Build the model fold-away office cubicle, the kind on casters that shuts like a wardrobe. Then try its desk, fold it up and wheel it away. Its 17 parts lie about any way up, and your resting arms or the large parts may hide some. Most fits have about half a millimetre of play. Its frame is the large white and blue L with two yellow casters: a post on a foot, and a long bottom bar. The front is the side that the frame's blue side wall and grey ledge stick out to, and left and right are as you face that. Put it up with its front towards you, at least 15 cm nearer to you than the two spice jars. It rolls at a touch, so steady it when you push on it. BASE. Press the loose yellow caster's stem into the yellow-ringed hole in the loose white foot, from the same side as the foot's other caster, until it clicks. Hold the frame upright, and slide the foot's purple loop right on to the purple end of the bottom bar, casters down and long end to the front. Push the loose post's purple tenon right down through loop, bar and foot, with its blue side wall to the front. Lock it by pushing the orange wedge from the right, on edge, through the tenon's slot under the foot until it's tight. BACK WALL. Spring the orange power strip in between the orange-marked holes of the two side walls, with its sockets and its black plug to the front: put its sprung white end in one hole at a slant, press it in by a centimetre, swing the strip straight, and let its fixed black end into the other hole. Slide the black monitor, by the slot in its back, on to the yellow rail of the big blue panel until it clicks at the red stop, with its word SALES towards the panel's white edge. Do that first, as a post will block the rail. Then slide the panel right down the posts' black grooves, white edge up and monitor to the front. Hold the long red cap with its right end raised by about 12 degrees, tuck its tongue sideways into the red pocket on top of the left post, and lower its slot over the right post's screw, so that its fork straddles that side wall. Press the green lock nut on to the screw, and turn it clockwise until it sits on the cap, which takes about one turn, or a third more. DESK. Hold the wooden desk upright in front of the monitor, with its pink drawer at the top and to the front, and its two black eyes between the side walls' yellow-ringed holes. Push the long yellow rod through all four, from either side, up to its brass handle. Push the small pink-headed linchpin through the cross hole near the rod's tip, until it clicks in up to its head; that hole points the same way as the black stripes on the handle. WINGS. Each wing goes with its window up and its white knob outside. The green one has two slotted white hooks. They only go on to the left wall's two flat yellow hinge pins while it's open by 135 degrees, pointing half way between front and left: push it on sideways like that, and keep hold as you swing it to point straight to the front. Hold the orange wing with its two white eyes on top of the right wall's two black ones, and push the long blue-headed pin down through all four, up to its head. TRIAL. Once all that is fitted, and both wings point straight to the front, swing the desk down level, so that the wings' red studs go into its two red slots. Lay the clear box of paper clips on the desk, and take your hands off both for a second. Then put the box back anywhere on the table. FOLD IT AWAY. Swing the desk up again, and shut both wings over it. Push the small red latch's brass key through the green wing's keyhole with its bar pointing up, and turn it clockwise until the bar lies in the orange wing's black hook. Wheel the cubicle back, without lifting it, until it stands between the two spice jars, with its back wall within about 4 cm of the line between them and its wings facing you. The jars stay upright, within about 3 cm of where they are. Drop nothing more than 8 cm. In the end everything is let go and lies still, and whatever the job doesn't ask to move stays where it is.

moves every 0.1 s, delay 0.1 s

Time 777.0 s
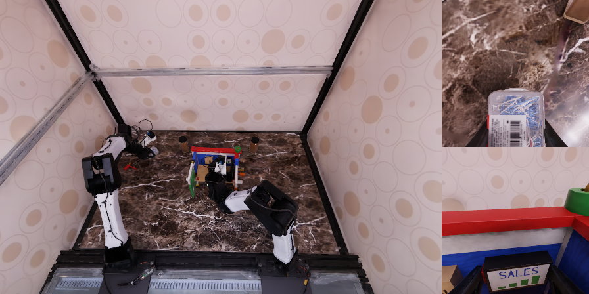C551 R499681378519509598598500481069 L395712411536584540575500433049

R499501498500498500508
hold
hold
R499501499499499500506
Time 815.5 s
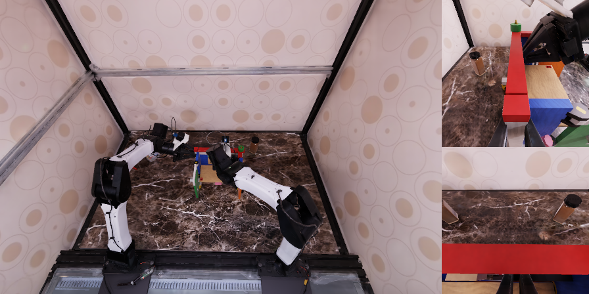C551 R499675379502557582600500498005 L466674381596527498498500400020

R491501499
R491501500
R492501500
R494501499
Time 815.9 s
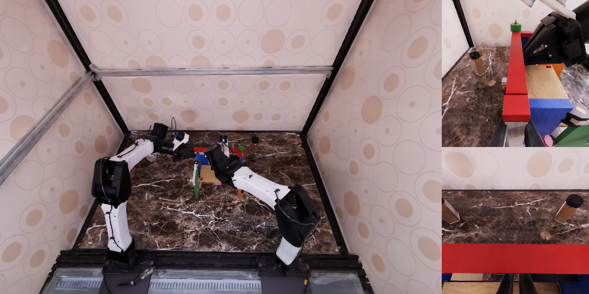C551 R497675380502556582600500498005 L466674381596527498498500400020

R496501499
R496501499
R496501499
R496501499
R496501499
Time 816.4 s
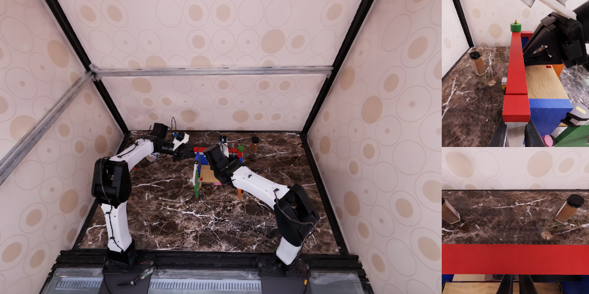C551 R497675380502557582600500498005 L466674381596527498498500400020

R497501499
hold
R500494502
R500492503502500503500
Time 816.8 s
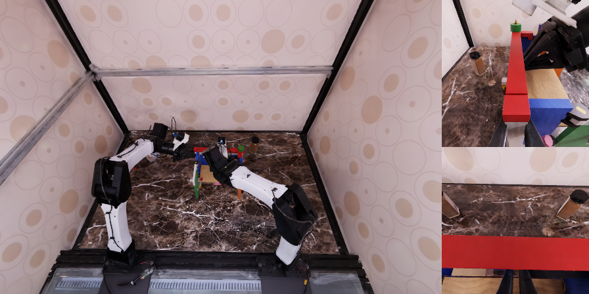C551 R496678379502559580600498499005 L466674381596527498498500400020

R500492503502501502500
R500492503502501502500
R501493503502501502500
R502496502
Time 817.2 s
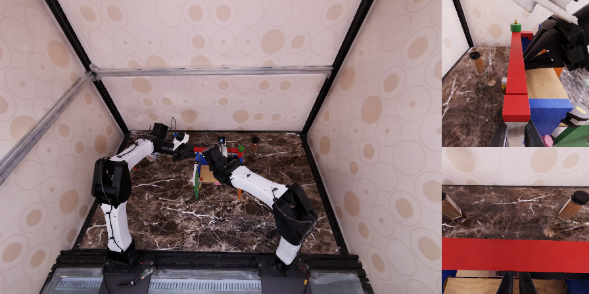C551 R496677379501559581600500499005 L466674381596527498498500400020

R502497501
R501497500
R500498500
R501498500
R501498500
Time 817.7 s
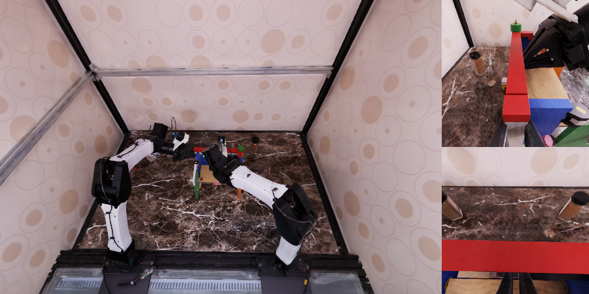C551 R495676379500559581600500499005 L466674381596527498498500400020

hold
hold
hold
hold
hold
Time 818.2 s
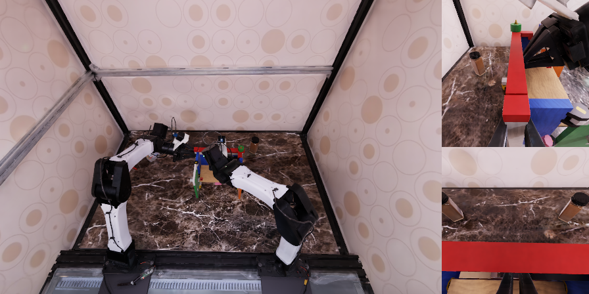C551 R495676379500558581600501499005 L466674381596527498498500400020

R501502499
R501502499
R501502499
R503498498500502499500
R505495497500505499500
R511495496501511499500
R518495497501516499500
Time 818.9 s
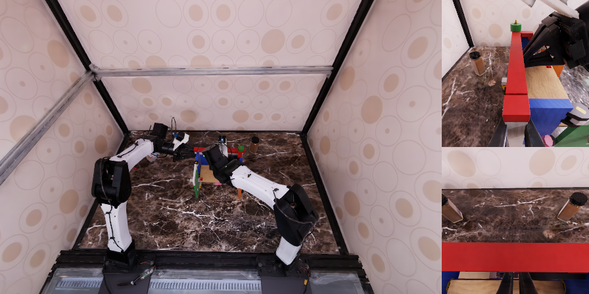C551 R497675379503558581600501496005 L466674381596527498498500400020

R520494498501518499500
R523496498501520498500
R523500498500520498500
R523505498499520497500
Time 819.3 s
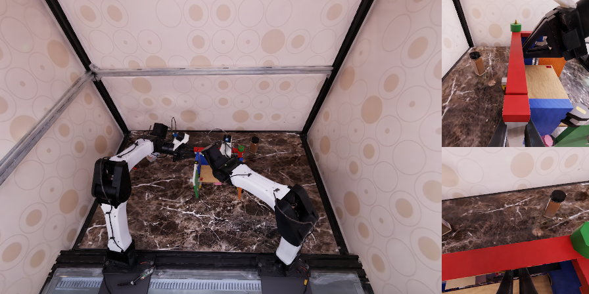C551 R503672378516556581598504478005 L466674381596527498498500400020

R516509499498514496500
R511512499497509495500
R507512499497505495500
R504511500498503496500
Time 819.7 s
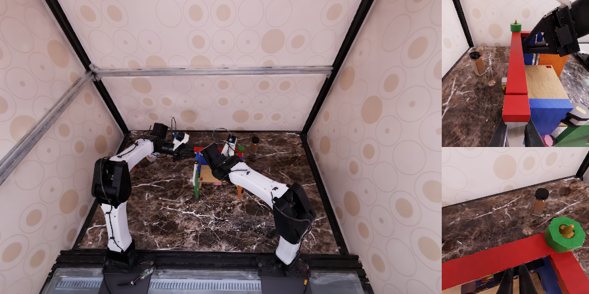C551 R506673378524556579595504468005 L466674381596527498498500400020

R502512501498502496500
R502514500497501495500
R502516500496501495500
R502517499496501495500
R501519498495500494500
R501520498494500494500
R502521497494500494500
R502522497493500494500
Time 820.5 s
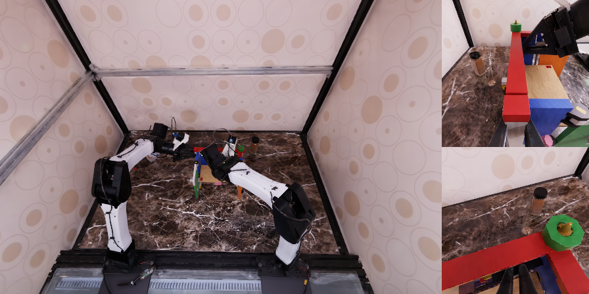C551 R506673378525556579594504467005 L466674381596527498498500400020

R502522496493500494500
R502523496492499494500
R502524495492499494500
R502522496493499494500
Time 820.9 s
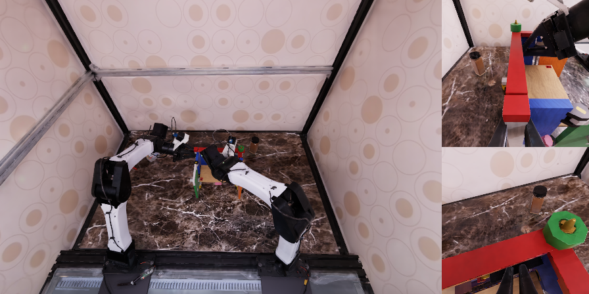C551 R506674378525557578594503467005 L466674381596527498498500400020

R501522496493499494500
R501521496493499495500
R501520496494499495500
R501519496494499495500
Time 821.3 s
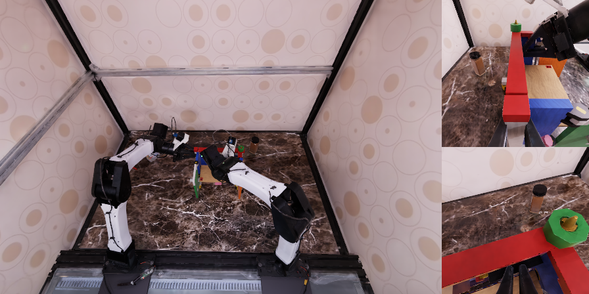C551 R506675377525557578595502467005 L466674381596527498498500400020

R501519496494499495500
R501517497494499495500
R501516497494499495500
R501516497494499496500
